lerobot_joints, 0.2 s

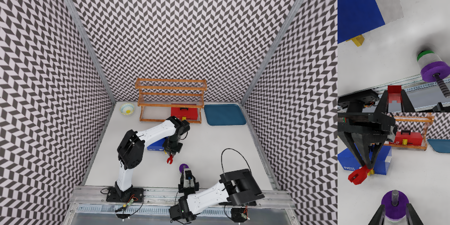R joints 104 107 56 -64 72 114, 98 -29 117, 95 10 -29, 12 -99 4, 30. L joints -48 112 94 -83 9 -26, 196 47 117, -26 4 -96, -37 -93 6, 17. Camera -139 46 908, 64 3 -77, 3 -100 -1
{"right_j1.pos": 103.9, "right_j2.pos": 107.3, "right_j3.pos": 55.8, "right_j4.pos": -64.1, "right_j5.pos": 72.1, "right_j6.pos": 114.2, "right_grip.pos": 32, "left_j1.pos": -48.4, "left_j2.pos": 112.3, "left_j3.pos": 93.7, "left_j4.pos": -83.0, "left_j5.pos": 8.8, "left_j6.pos": -25.6, "left_grip.pos": 18}

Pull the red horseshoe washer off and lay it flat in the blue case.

{"right_j1.pos": 96.5, "right_j2.pos": 89.0, "right_j3.pos": 59.1, "right_j4.pos": -78.4, "right_j5.pos": 54.8, "right_j6.pos": 101.3, "right_grip.pos": 27, "left_j1.pos": -46.3, "left_j2.pos": 102.9, "left_j3.pos": 83.9, "left_j4.pos": -80.2, "left_j5.pos": 0.8, "left_j6.pos": 4.2, "left_grip.pos": 2}
